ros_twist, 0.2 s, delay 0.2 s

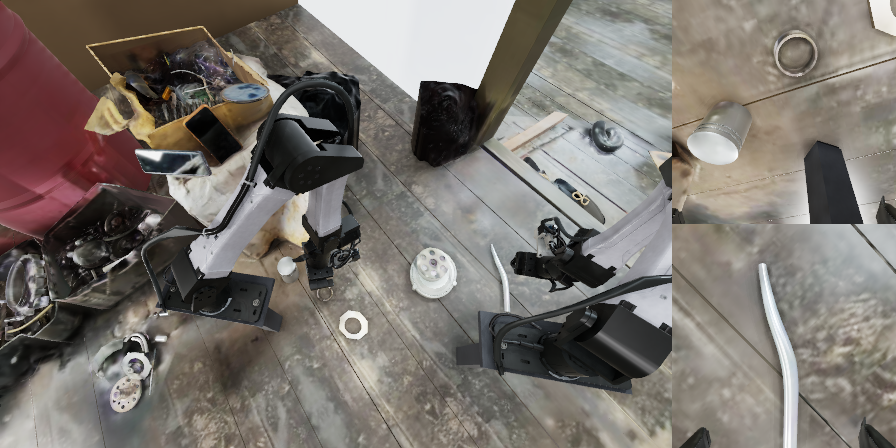R 275 -433 165, 38 1 -93, 0 -100 -1, 73. L 150 169 218, -7 18 -98, -92 -40 0, 92. Camera -78 11 1001, 44 14 -89, 17 -98 -7

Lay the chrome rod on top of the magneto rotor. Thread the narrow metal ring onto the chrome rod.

right_twist: {linear: {x: -0.020, y: 0.007, z: -0.085}, angular: {x: 0.01, y: 0.04, z: 0.01}}
right_gripper: {position: 0.058}
left_twist: {linear: {x: -0.016, y: -0.001, z: -0.084}, angular: {x: 0.11, y: 0.05, z: -0.13}}
left_gripper: {position: 0.092}
